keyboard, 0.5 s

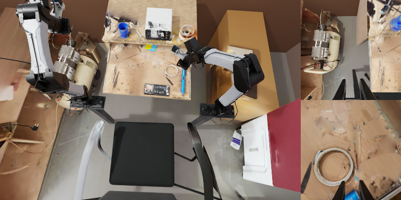R 194 915 535, -38 88 28, 57 -1 82, 23. L -404 667 573, 2 88 47, 100 1 -6, 23. Camera 985, 1 95 30, 100 -1 0

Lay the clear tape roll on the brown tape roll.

R> a10 f30 w6 k1 q1 l1
